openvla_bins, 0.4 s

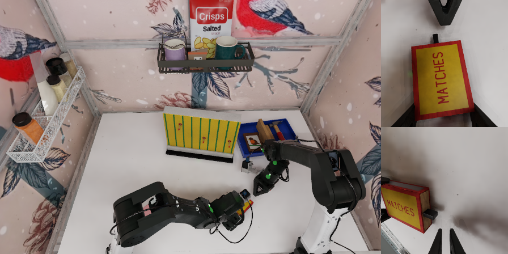R 269 269 901, -34 79 50, 66 -18 73, 11. L 168 329 863, 51 25 82, 56 63 -54, 65. Camera 888, -1 -65 -76

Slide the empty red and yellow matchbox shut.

129 127 127 130 130 128 27 129 128 128 128 128 128 223
